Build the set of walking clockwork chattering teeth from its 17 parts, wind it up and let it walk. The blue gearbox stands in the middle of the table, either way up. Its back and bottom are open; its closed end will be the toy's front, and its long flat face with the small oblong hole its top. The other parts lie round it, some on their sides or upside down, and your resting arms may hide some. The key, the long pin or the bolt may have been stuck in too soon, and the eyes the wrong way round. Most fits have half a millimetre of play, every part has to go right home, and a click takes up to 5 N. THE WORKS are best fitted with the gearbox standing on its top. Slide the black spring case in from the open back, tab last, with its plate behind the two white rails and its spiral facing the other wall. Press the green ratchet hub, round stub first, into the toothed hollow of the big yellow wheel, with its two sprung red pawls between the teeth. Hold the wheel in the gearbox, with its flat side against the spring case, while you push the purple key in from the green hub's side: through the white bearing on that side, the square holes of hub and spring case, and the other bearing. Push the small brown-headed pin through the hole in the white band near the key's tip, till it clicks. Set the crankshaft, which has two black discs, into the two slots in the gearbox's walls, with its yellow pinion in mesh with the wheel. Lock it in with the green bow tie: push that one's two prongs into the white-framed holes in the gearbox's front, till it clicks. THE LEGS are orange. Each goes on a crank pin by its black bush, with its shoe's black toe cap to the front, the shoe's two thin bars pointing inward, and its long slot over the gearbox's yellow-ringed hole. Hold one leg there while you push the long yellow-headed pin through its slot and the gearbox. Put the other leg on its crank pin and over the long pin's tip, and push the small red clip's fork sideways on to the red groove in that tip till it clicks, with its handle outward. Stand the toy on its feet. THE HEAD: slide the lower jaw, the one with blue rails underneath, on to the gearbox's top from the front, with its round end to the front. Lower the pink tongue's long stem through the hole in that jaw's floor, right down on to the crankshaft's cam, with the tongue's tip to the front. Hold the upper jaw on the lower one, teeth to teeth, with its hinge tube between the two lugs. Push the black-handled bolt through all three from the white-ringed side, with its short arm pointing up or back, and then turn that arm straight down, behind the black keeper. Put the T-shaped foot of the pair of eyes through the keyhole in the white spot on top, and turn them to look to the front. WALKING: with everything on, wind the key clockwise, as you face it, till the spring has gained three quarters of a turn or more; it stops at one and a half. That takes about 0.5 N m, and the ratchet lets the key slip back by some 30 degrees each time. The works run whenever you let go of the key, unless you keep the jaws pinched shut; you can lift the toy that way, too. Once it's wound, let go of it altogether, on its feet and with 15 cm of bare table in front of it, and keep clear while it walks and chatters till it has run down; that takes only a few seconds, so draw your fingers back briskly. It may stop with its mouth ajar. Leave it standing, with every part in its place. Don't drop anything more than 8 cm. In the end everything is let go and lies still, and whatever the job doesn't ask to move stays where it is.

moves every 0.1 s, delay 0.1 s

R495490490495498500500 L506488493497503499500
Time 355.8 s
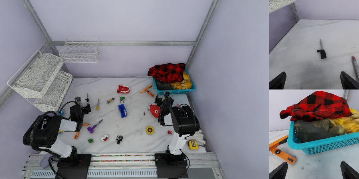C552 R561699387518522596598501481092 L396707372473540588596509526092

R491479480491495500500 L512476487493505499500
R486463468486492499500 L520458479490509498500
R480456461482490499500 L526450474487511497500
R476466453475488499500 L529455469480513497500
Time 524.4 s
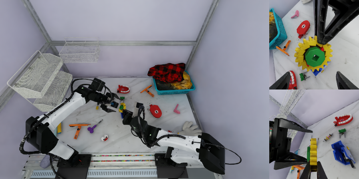C552 R484669338446523581570566527011 L473671346570571506463543418077

R510546493513504469491 L472500495489474500500
R511556493513504469491 L472500496490473499500
R510542496510504477491 L480500499492479499500
R509535497510503481491 L482500499493481499500
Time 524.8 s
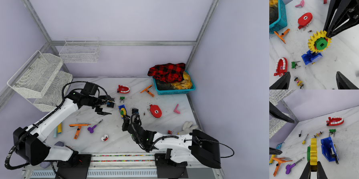C552 R484682334453529584585540534011 L465671343568572515483535408077

R508533498511503485491 L483500500494482500500
R508541496510503484491 L481502498493481500500
R509547495509503483491 L479500497494481500500
R509542496510503486491 L479500498494480500500
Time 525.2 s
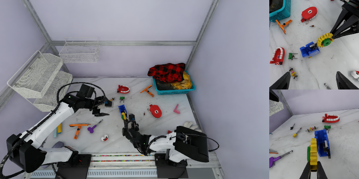C552 R485694332458530585590522537011 L460671342565573521498529404077

R508538497510503488491 L479501498493480500500
R508537500509503490491 L476503496492478500500
R507534504509503492491 L472503495490475500500
R504521513507504496491 L469504493489473500500
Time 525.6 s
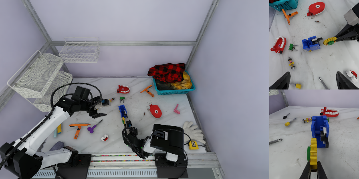C552 R484709331461530587592506539011 L454671341561574529516525404077

R502510521506503498491 L468504492489472500500
R500496519505503501491 L468506491488472500500
R500496512503502501491 L467507491487472501500
R503503502 L467507491487471501500
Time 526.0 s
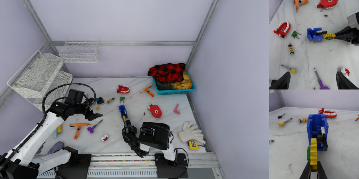C552 R484712336465526590593503536011 L446670339553576538540517410077

R504507499500500497491 L467508490487471501500
R504508499500500496491 L467508489488471501500
R505508499500500496491 L468508489488472500500
R505508499499500497491 L475508492490479501500
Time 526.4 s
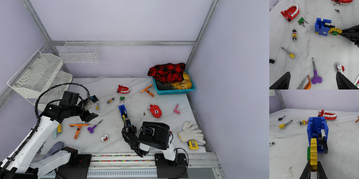C552 R484711336464525590593503536011 L437670337542580543562509422077

R504506499 L478507493491481501500
R504504499 L481507493492483501500
R504503499 L481505493493484501500
R503503499 L483503494494486501500
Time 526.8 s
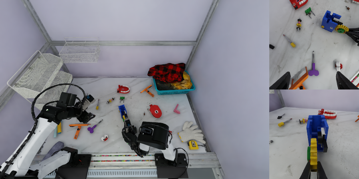C552 R484712336465526590593502536011 L432672336534583543575504434077

R502502500 L484503495495488501500
L485502495495488501500
L486501496496489501500
L486499496496489501500
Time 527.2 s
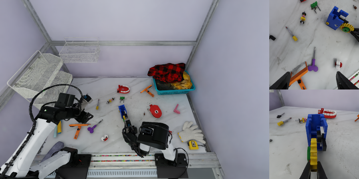C552 R485713336465526590593501536011 L428673334530585543582501442077

L489498497498491501500
L492497498499494501500
L495496499500496500500
L495496499500497500500
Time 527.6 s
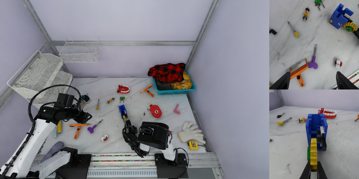C552 R485713336465526590593501536011 L426673334527587542585499447077

L496496500
L497496500
L498496500
L498496501
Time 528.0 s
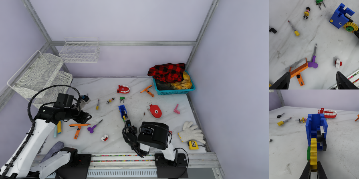C552 R485713336465526590593502536011 L425673333526587542586499449077

L498497501
L499499501
hold
hold
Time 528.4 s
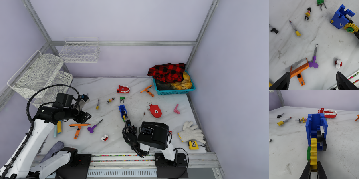C552 R485713336465526590593502536011 L425672334526587543586499449077

hold
R499499500500500499491
R498498500500501498491
R498498503
R497496507
R496493508
R496492510502501502491
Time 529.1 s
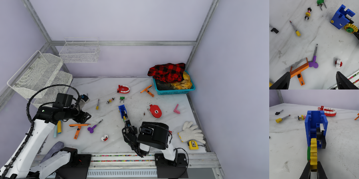C552 R485714336466529590593499536011 L425672334526587543586499450077

R497493510
R497493509
R495492510
R493491511502499503491
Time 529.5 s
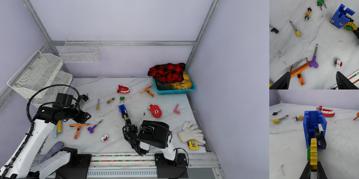C552 R486715338467529590594499535011 L425672334526587543586499450077

R492491510502499503491
R491491510502499503491
R490491510503499503491
R490492510503500502491
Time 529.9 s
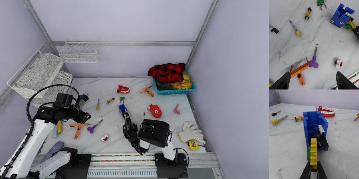C552 R486715341467529590594499535011 L425672334526587543586499450077

R490492510503500502491
R490490510503500502491
R491491510502499502491
R491492510
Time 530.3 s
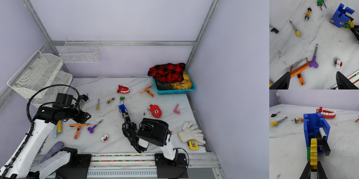C552 R484714343467528590594500535011 L425672334526587543586499450077

R491493511
R492494510
R492494510
R492495510
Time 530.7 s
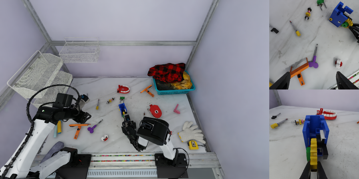C552 R483714345466528590594501535011 L425672334526587543586499450077

R492495510
R493495508
R495495505
R496495504
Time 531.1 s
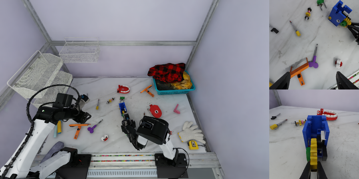C552 R482714347466528590593501536011 L425672334526587543586499450077

R496495504
R496495503
R497496502
R499497501
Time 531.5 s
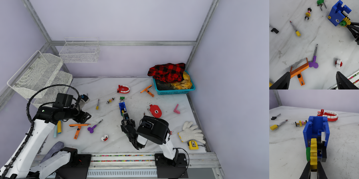C552 R481713348466528590593500536011 L425672334526587543586500450077

R499497501
R499498501
R499498501
R500498501
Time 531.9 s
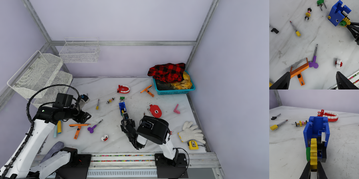C552 R481713348466527590593500536011 L425672334526587543586500450077

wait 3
R500499497501504501491
R499499494501508501491
R500500494500510500491
R502502492499511500491
R506506492499512498491
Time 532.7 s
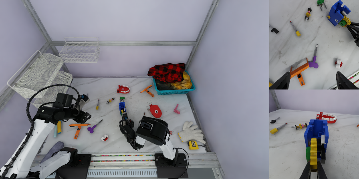C552 R480711347470525592595501531011 L425672334526587543586500450077

R508507497499510498491
R508506502499507497491
R509507504498505497491
R507508505498504496491
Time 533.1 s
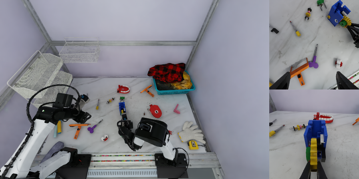C552 R480711347475524594597502525011 L425672334526587543586500450077

R505508506498503497491
R504507506499502497491
R503507507499502497491
R502507507499501497491
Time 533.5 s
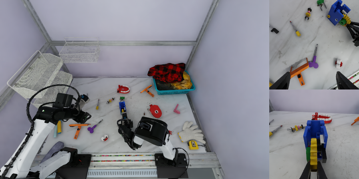C552 R480711349477525594597502523011 L425672334526587543586500450077

R500506507
R500506506499500497491
R499505506499500497491
R498505506499500497491
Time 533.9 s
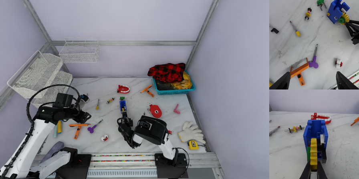C552 R480711351478525594598502522011 L425672334526587543586500450077

R498505507499499497491
R498507507498499497491
R499507505498499497491
R499507503498499497491
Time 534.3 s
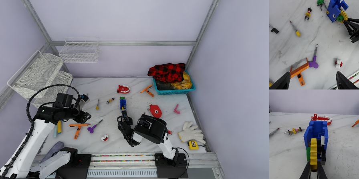C552 R479711354478524595598502522011 L425672334526587543586500450077

R500508500498499496491
R500508499498499496491
R501508498498500496491
R501508499498500496491
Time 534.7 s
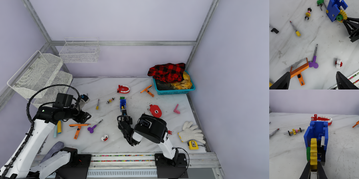C552 R479711355478524594598502522011 L425672334526587543586500450077

R501507499499500497491
R501505499
R501503499
hold
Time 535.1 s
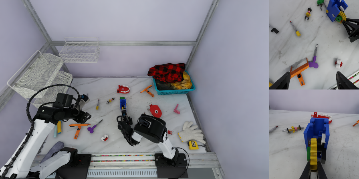C552 R479712355479526594598500522011 L425672334526587543586500450077

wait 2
R499500497500504500491
R498500495499509500491
R498500494499512500491
R499500492500515501491
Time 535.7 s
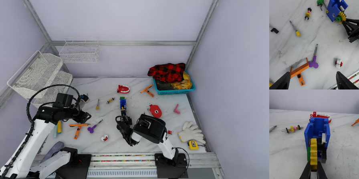C552 R478712354482526595598499519011 L425672334526587543586500450077

R503502492500516500491
R508503496500513500491
R511504501499509499491
R511504503499506499491
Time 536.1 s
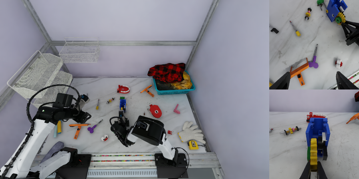C552 R477712353492526596600500508011 L425672334526587543586500450077

R508502505500504500491
R506500508501504500491
R505499509501503501491
R503498510
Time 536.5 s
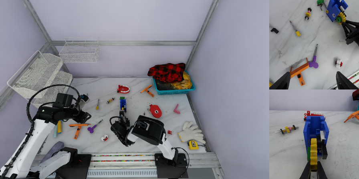C552 R478713354494527596600499506011 L425672334526587543586500450077

R501498510
R500497510
R499497510
R498497510
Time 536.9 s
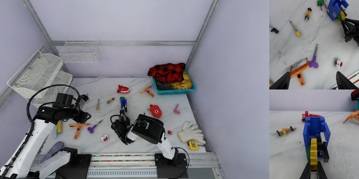C552 R479713356496527596600498505011 L425672334526587543586500450077

R498497510
R498498511
R497497510
R497497510
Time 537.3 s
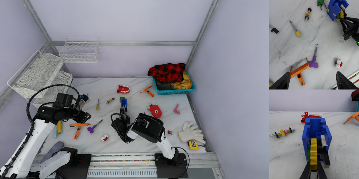C552 R479713359496527596600498504011 L425672334526587543586500450077

R497497507
R498497504
R498497502
R498497502
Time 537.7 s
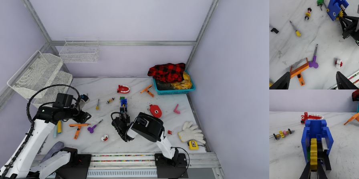C552 R479713361497527596600498504011 L425672334526587543586500450077

R498497502
R498497502
R498497501
R498498501
R498499500
hold
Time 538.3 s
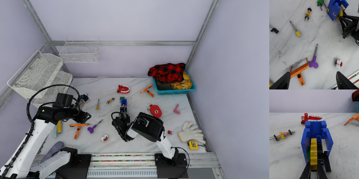C552 R479713361496527596600499504011 L425672334526587543586500450077

hold
L501512501498502502460
L503525502496504503460
L505538504493505505477
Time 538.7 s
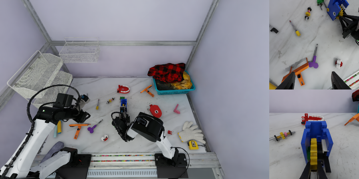C552 R479713361496526596600500504011 L425674334525587542586499449050

L506542506493507506500
L505534508496506506500
L504533509497506506500
L505534510497507506500
